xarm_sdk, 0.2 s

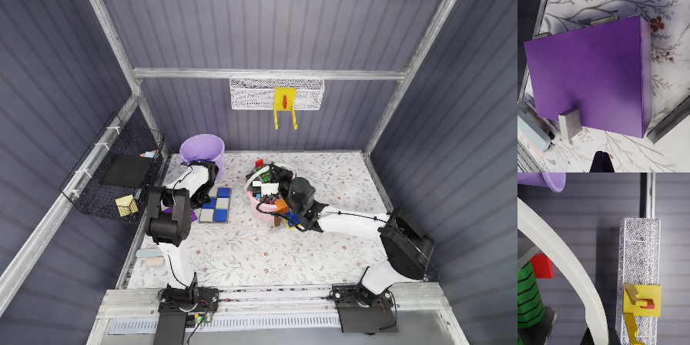R 378 6 288, 91 41 0, -1 1 100, 9. L 322 344 101, -8 52 -85, 45 -74 -50, 0. Camera -141 71 878, 64 -2 -76, -2 -100 1
right.set_servo_cartesian([378.1, 6.0, 288.0, 89.8, 0.4, 114.2])
right.set_gripper_position(79)
left.set_servo_cartesian([322.4, 343.5, 100.7, -149.4, -10.2, 25.6])
left.set_gripper_position(0)

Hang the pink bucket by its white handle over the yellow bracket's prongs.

right.set_servo_cartesian([375.9, 2.7, 285.2, 90.2, 0.6, 112.8])
right.set_gripper_position(56)
left.set_servo_cartesian([322.2, 343.5, 100.8, -149.4, -10.1, 25.6])
